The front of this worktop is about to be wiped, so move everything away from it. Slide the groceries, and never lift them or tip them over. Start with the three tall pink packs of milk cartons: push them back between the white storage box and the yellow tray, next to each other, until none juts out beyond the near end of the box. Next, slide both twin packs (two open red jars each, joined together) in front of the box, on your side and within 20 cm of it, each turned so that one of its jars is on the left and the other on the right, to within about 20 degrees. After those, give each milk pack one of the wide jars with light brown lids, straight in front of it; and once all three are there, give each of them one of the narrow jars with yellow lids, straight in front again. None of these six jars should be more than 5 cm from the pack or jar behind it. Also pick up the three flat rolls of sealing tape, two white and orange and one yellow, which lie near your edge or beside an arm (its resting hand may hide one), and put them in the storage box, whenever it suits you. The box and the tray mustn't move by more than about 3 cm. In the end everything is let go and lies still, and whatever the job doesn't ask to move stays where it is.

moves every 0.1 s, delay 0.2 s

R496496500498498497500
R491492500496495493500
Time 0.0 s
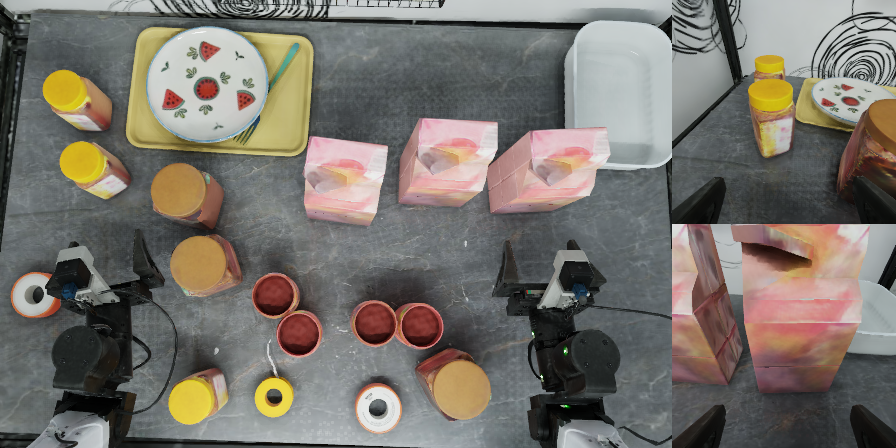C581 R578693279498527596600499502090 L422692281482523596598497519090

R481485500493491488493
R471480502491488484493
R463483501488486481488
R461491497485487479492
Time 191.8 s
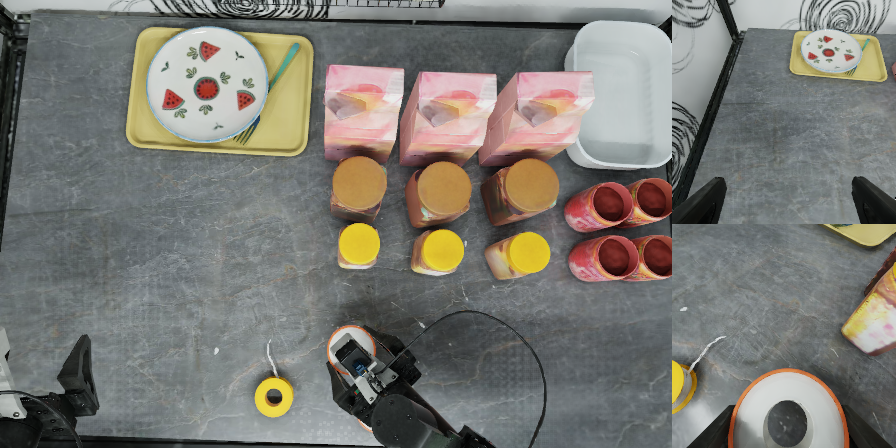C581 R508702241446563556572500570071 L420658247494562578600500508089

R511490503
R523482505
R539469507
R550463508
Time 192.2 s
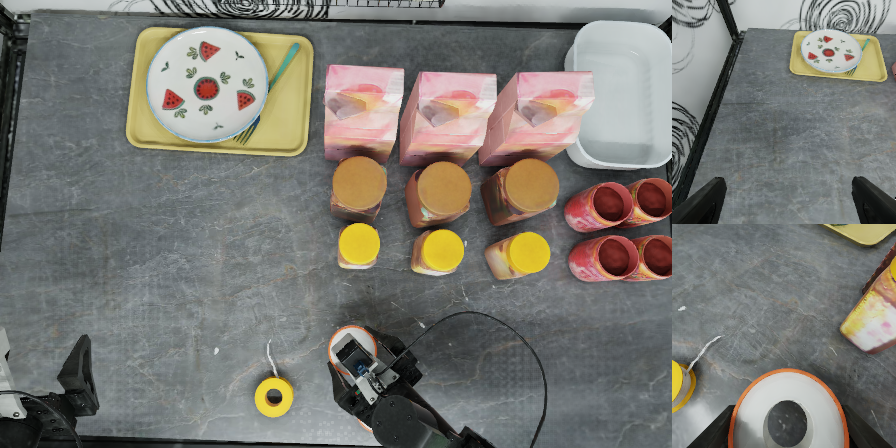C581 R510701242447563556573500569071 L420658247494562578600500508089

R549471505498496498500
R542481501496494496500
R534484499495492496500
R519485497497491498500
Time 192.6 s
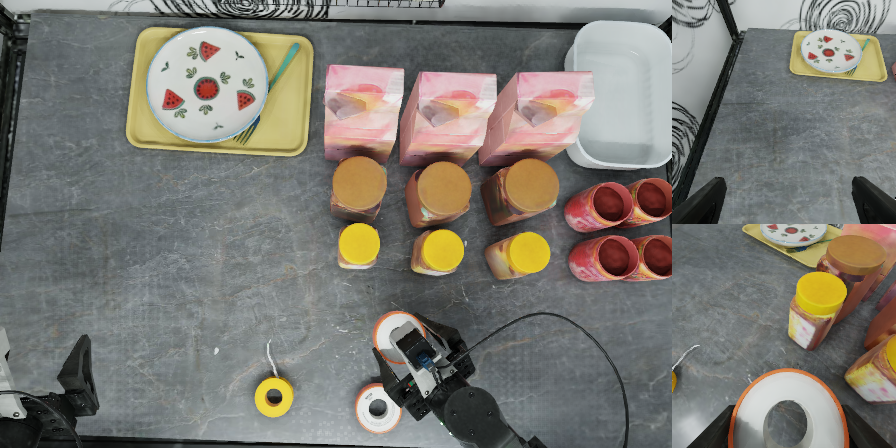C581 R527688247449559562578500563071 L420658247494562578600500508089

R518480501499493500500
R520478504500494500500
R527473510500497501500
R519475508501496501500
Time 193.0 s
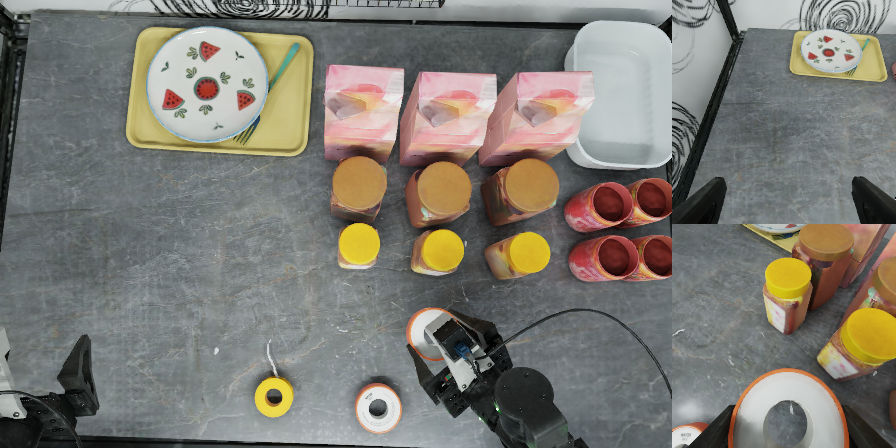C581 R537686248451564560578500563071 L420658247494562578600500508089

R517476508501496501500
R519479509501496501500
R527477514501499502500
R520479512
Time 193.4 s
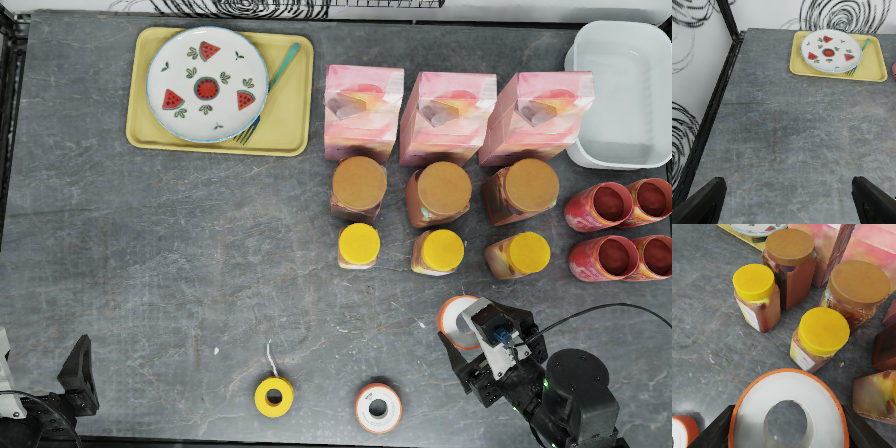C581 R547681252455565561580500560071 L420658247494562578600500508089

R517479512502497502500
R518480515502498502500
R525478520502500502500
R519480517502499502500
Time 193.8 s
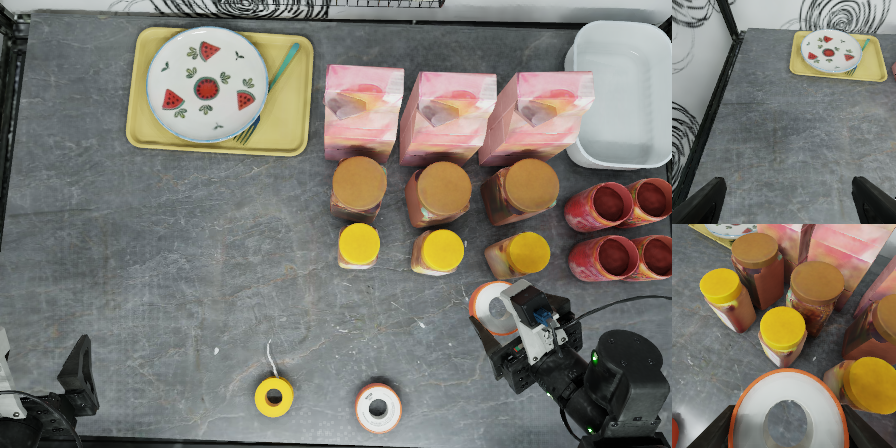C581 R557678257458565563584500555071 L420658247494562578600500508089

R517480517503499502500
R519481520503500502500
R524480525503501502500
R520482520503501502500
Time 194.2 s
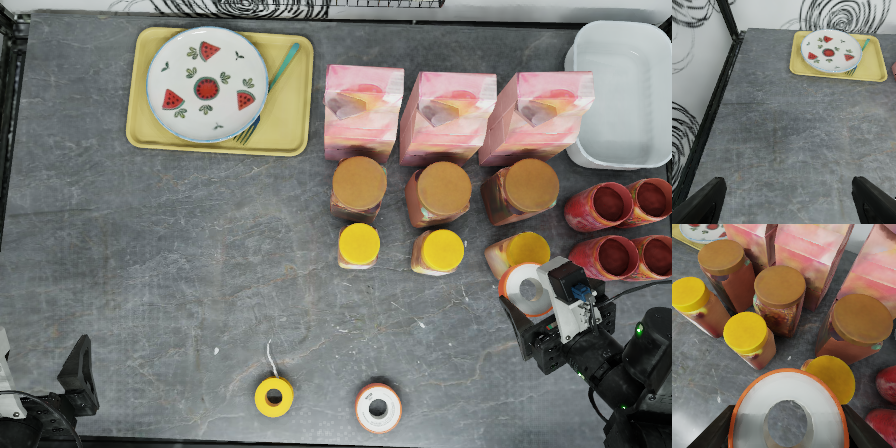C581 R567675263463566565587501549071 L420658247494562578600500508089

R518483521503501502500
R519484523503501502500
R526483530503503502500
R520484525504502502500
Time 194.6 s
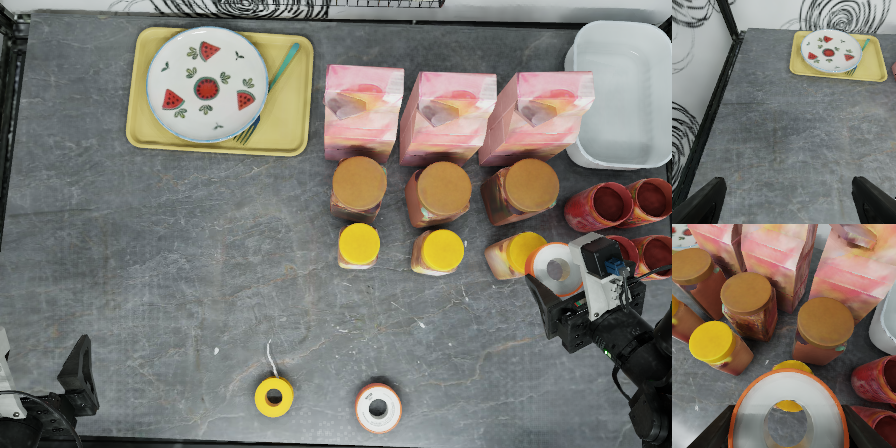C581 R575673270467566567590501543071 L420658247494562578600500508089

R519484526505502502500
R521484529505503501500
R528483536505505501500
R522484530505504501500
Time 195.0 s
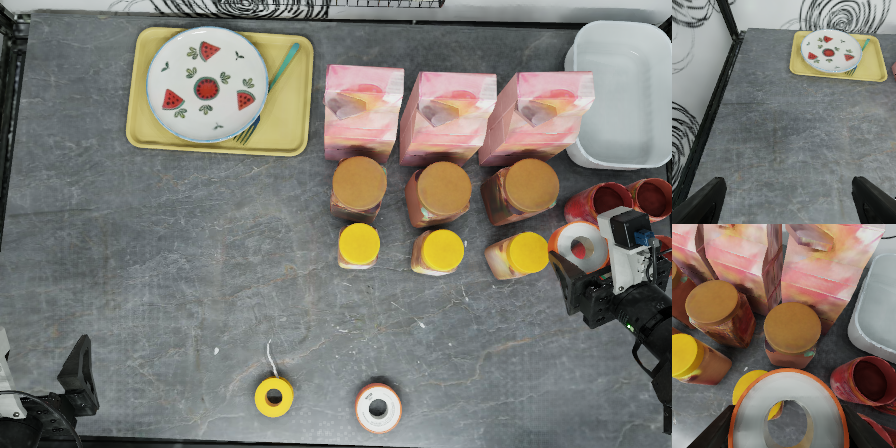C581 R583673277471567568593502537071 L420658247494562578600500508089

R522486531505505501500
R524488533505506501500
R530489540505508501500
R526489532505507500500
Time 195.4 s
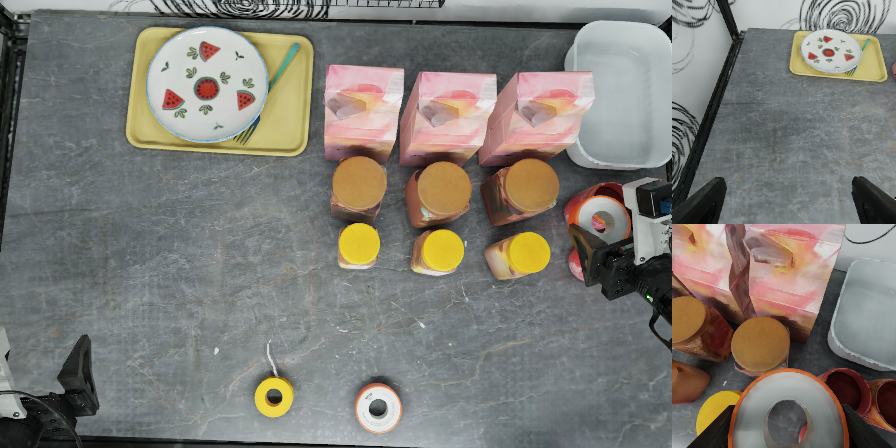C581 R590672285475567570595502532071 L420658247494562578600500508089

R524490532505507500500
R524491535505507500500
R529492542505508500500
R525493534504507500500
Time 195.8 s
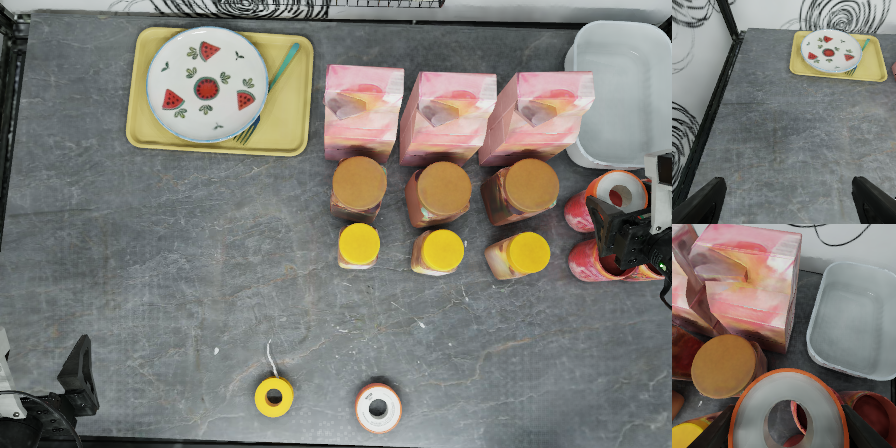C581 R598673294480566572597502525071 L420658247494562578600500508089

R524495533504507500500
R523496536504507500500
R526497543505508500500
R521497534504506500500
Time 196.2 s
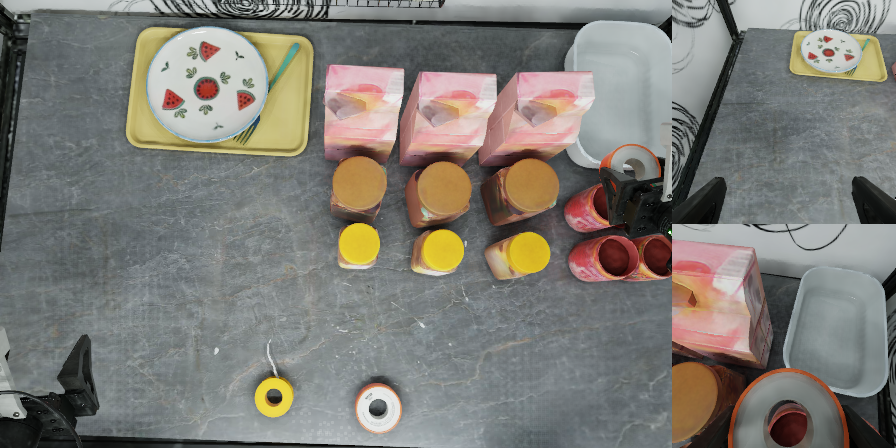C581 R604675304486567573598502518071 L420658247494562578600500508089

R519500534504506500500
R518501537504507500500
R520503544505507500500
R517502535504506500500
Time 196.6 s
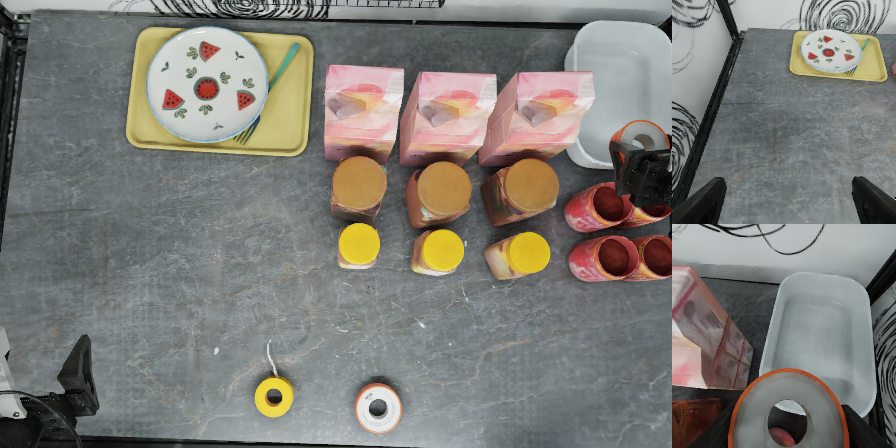C581 R610679314491567574599502511071 L420658247494562578600500508089

R513505534504505500500
R510506537504505499500
R510508544505506499500
R508507535504504500500
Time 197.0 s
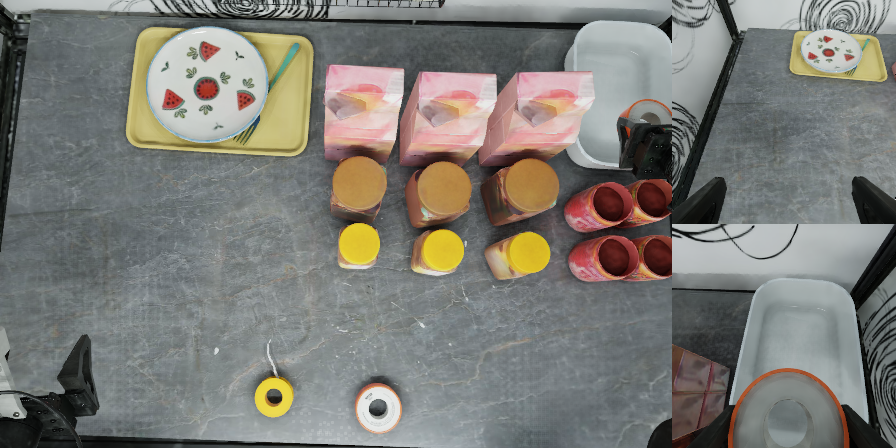C581 R616683322496567574600502504071 L420658247494562578600500508089

R507511532504504500500
R507513533504505500500
R506514538505505499500
R503521537504503500500
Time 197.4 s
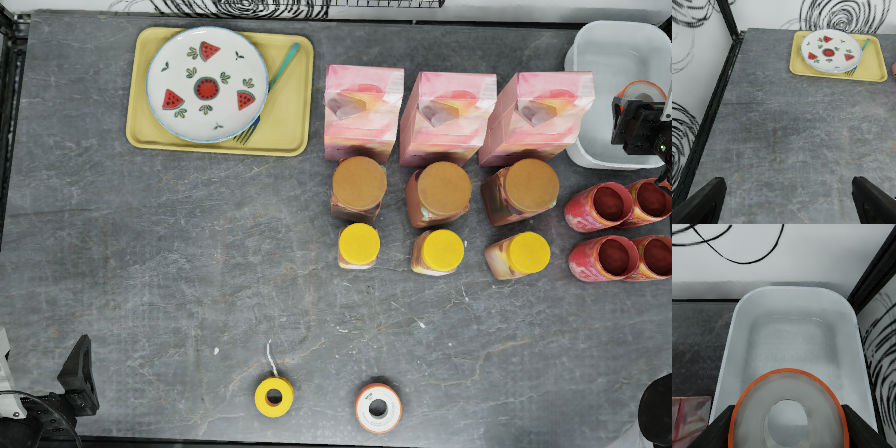C581 R619690333501566575600501498071 L420658247494562578600500508089

R502524534504501500500
R503524531504501500500
R503521529504500500500
R502518528504500500500
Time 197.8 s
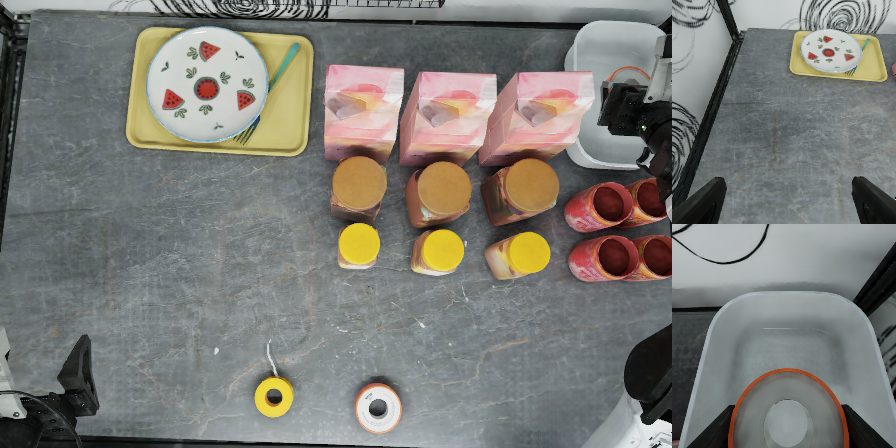C581 R619699342504566575600501495071 L420658247494562578600500508089

R501515527505499500500
R500513525505499500500
R500514523504499500500
R500513521503499499500
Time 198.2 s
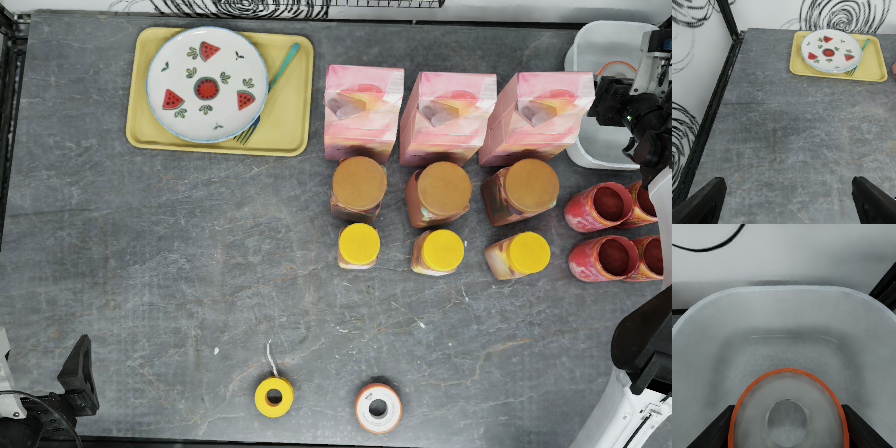C581 R620707348504566575600501494071 L420658247494562578600500508089

R500512519503499500500
R499507513
R499504507
R499502503
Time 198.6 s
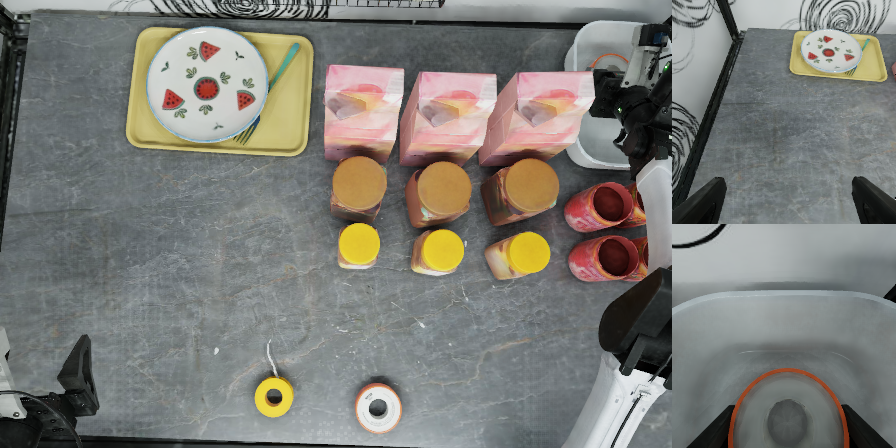C581 R621713354505564577600500494071 L420658247494562578600500508089

R499502503
R499502503500499500514
R499502503500499500509
R499502502
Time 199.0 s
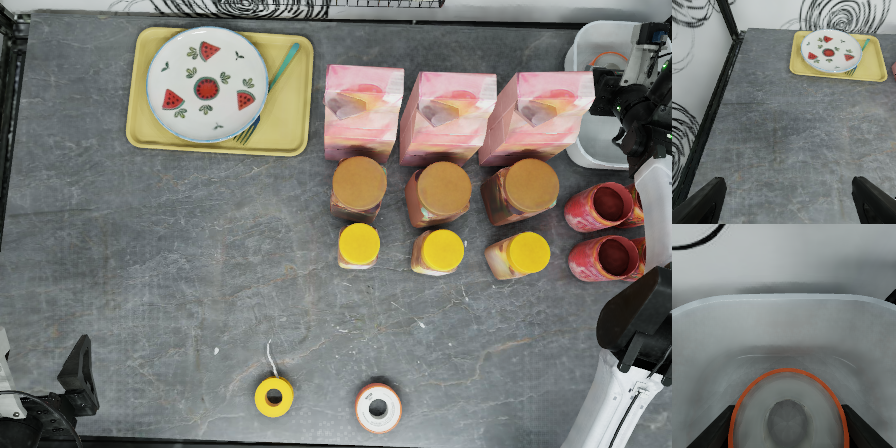C581 R621713355505564577600500493073 L420658247494562578600500508089

R498504500
R498504499
R498503499
R499501500
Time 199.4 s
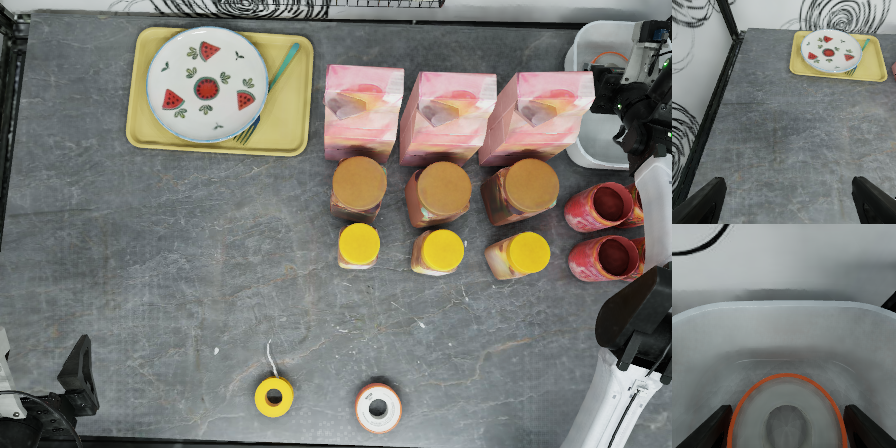C581 R621712356505563577600500493081 L420658247494562578600500508089

R498489490
R498477479
R498463470
R499445468
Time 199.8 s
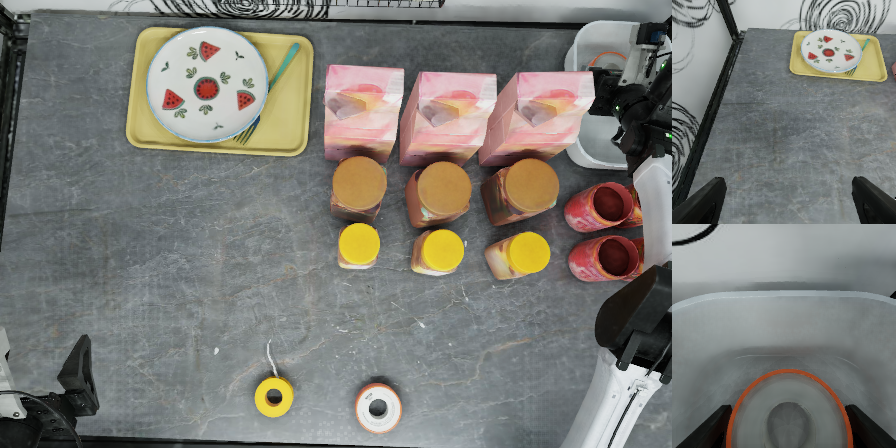C581 R621714354505564576600501493081 L420658247494562578600500508089

R503434473505499499500
R503430474507499499500
R504446481506499499500
R506465487504500499500
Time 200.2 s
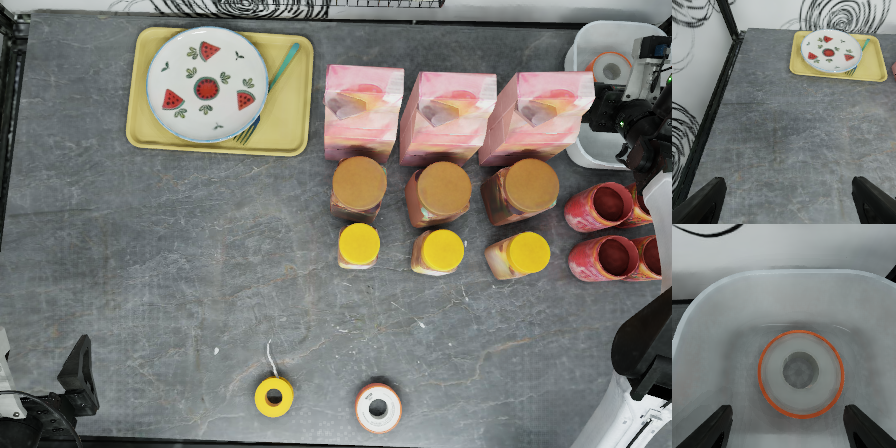C581 R617706345503567574600501495081 L420658247494562578600500508089

R506481493
R504490494
R504490494
R504489494
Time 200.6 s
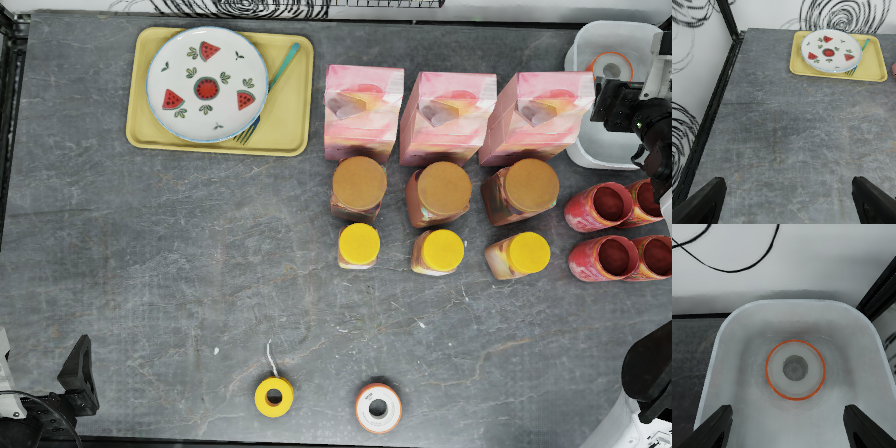C581 R618697343503564577600501495081 L420658247494562578600500508089

R504488495
R504486497
R502485499
R500490500
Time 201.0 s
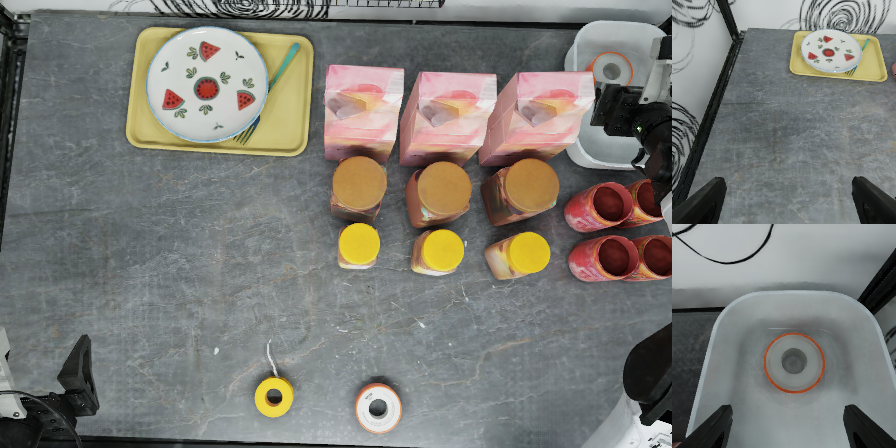C581 R618698341503565576600501495081 L420658247494562578600500508089

R499497501
R499504501
R499505501
R499505501
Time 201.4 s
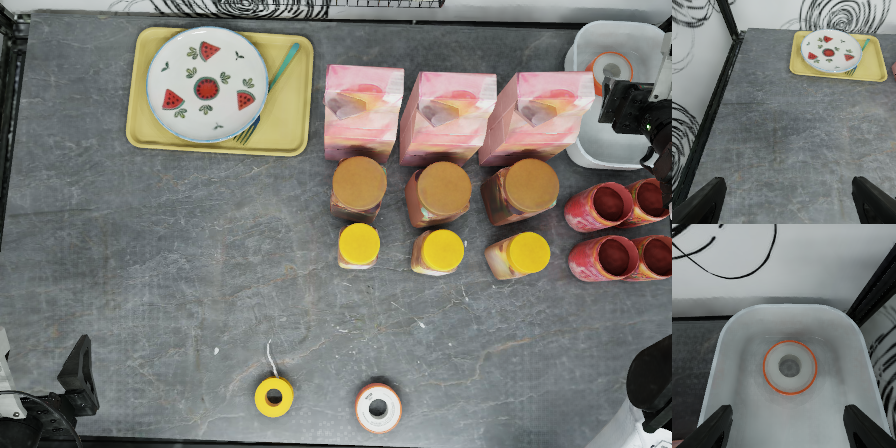C581 R619693341504563578600501495081 L420658247494562578600500508089

R499505501
R499505501
R500505501
R500504501
R500504500
R500504501
R501504500
R501504500
R500504500
R500504500
R500504500
R498499488498497501500
R496493476497495501500
R492487463497493501500
R491469458500492500500
R490453458504491499500
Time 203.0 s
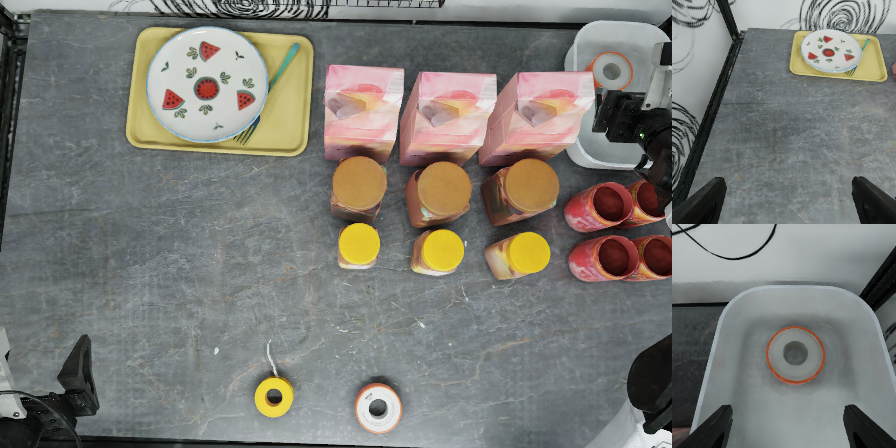C581 R617699337500567574600502497081 L420658247494562578600500508089

R492454474505493498500
R490463473504493499500
R487474468501493500500
R484480457499492500500
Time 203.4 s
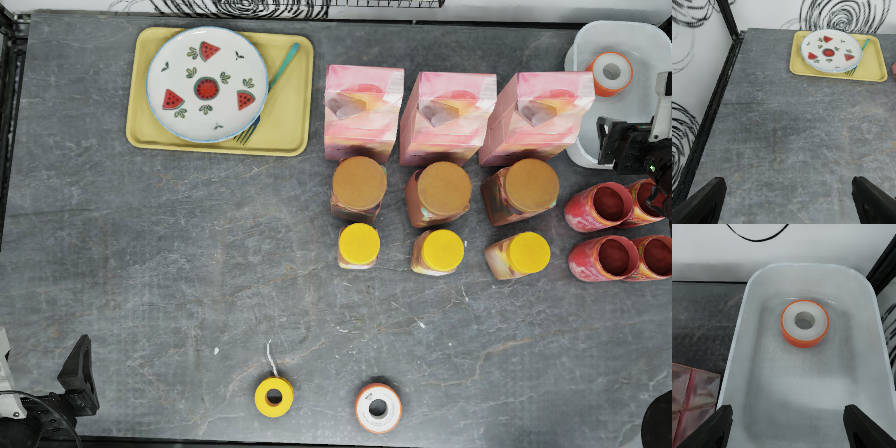C581 R615692325496567574600502504081 L420658247494562578600500508089

R490478469500494500500
R489473470502494499500
R486475466501493500500
R482479456499492500500
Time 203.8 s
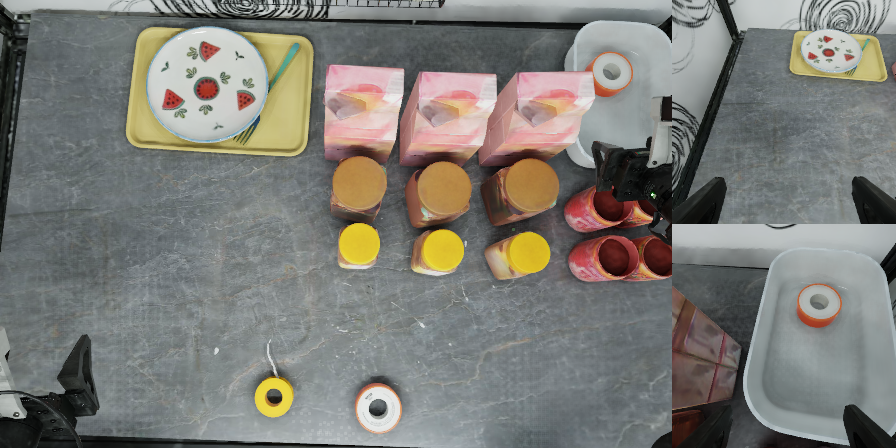C581 R611690315491569572600503509081 L420658247494562578600500508089

R486479468500493500500
R485479468501493500500
R483483464500493500500
R479486455498492501500
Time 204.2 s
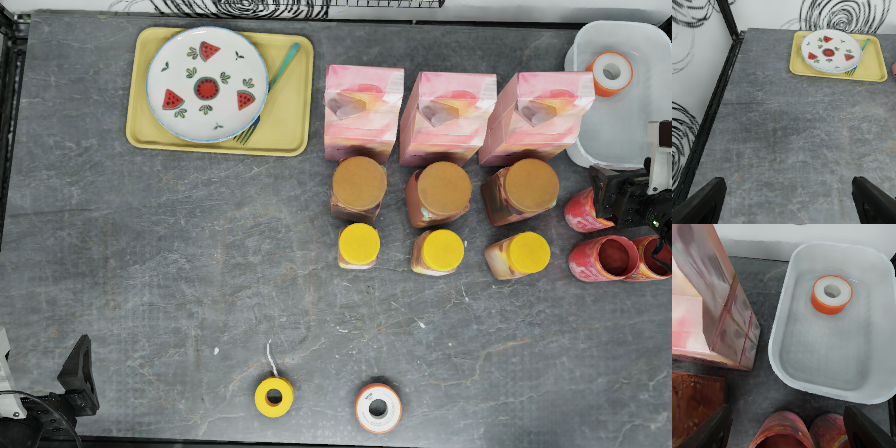C581 R606686306487569571599503515081 L420658247494562578600500508089

R484484466499494500500
R483484467499493500500
R481487463499493500500
R477490454497492501500
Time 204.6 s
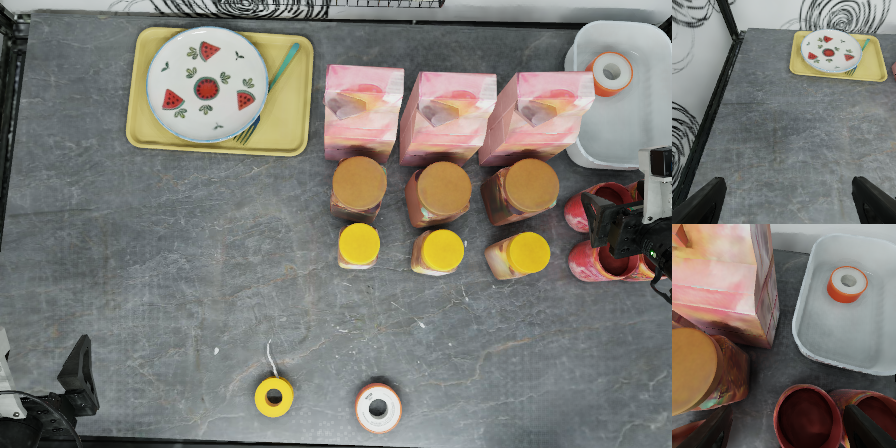C581 R602684296483570570598503521081 L420658247494562578600500508089

R482490465498493501500
R481489466498493501504
R479492463498492501500
R474495454496491501500
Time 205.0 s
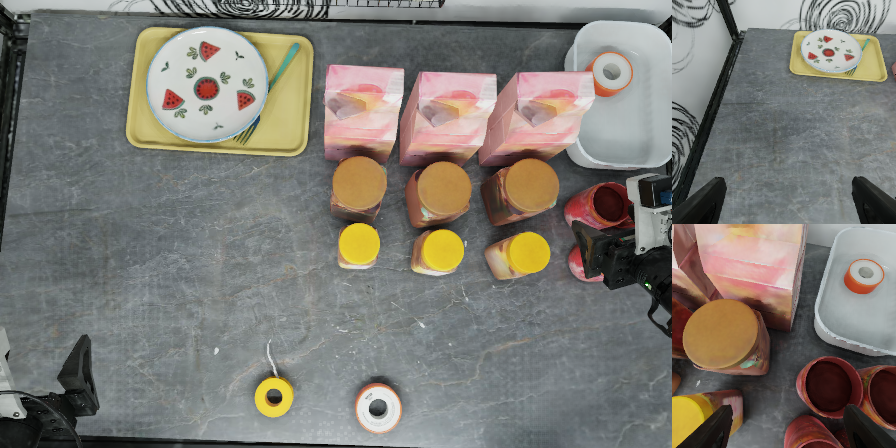C581 R596682286480571568596502527081 L420658247494562578600500508090

R479492464497493501500
R478492465498493501500
R476496462497492501500
R471498454496491501500
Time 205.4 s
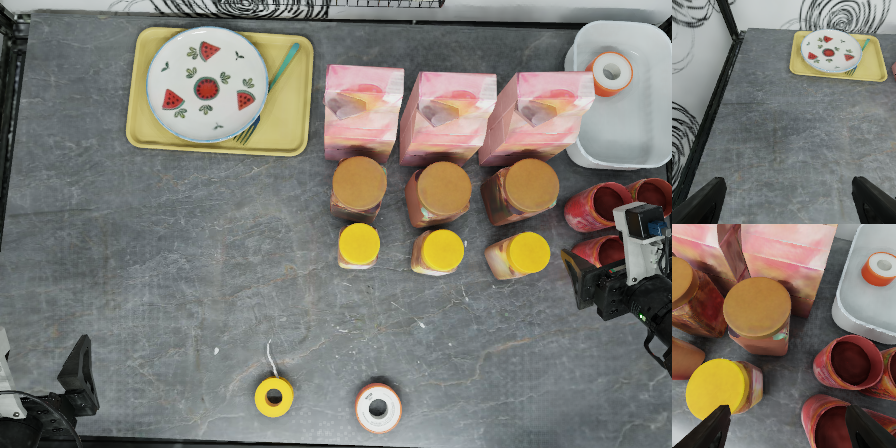C581 R592680277476572565595502532084 L420658247494562578600500508090

R476496464497492501500
R474496465497492501500
R472499462496491501500
R468501454495490501500
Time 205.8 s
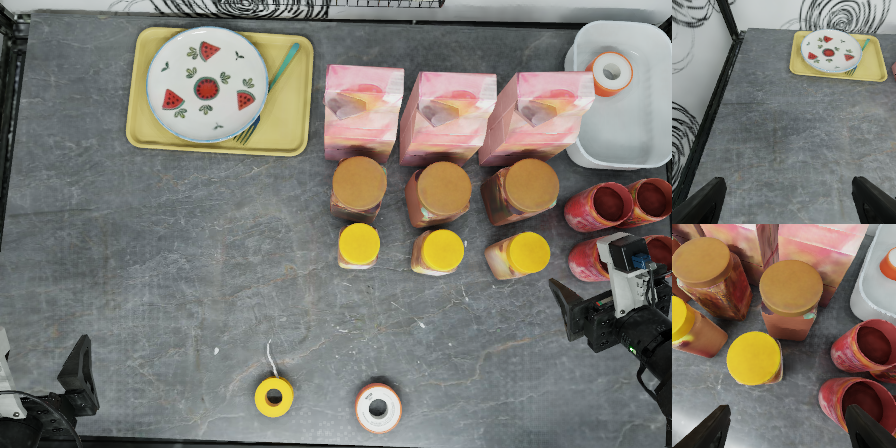C581 R586679268474573563593501537084 L420658247494562578600500508090

R475499463496492501500
R475500464496492501500
R472503462495492501500
R467504454494490501500
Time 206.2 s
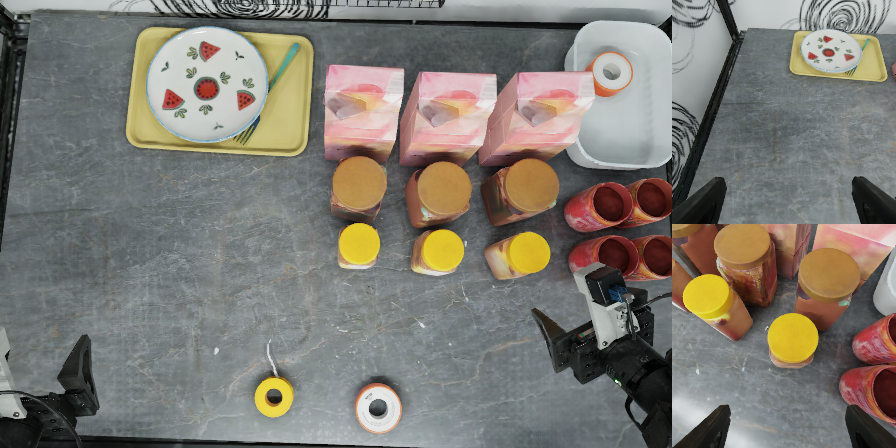C581 R579679258470574560590501544084 L420658247494562578600500508090

R476502463495493501500
R478503464495494500500
R476507462494493499500
R471508455493492499500
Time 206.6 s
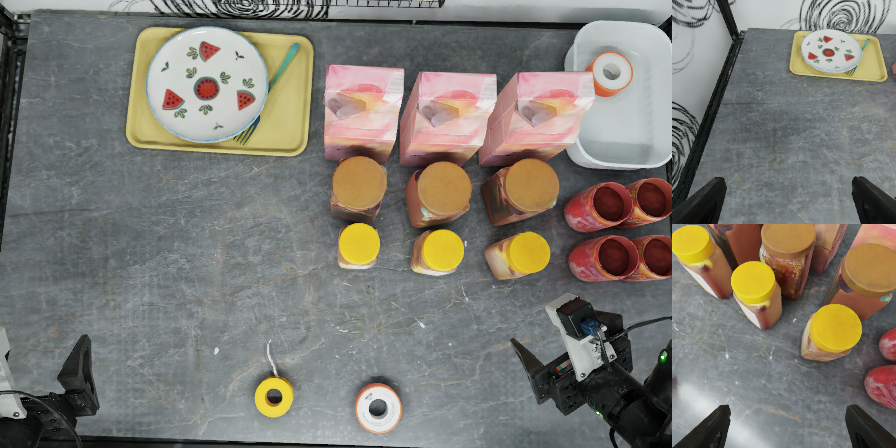C581 R570678249465575556586501552084 L420658247494562578600500508090

R481506465494495499500
R482508466493497499505
R480510464493497498505
R473512458493494497500
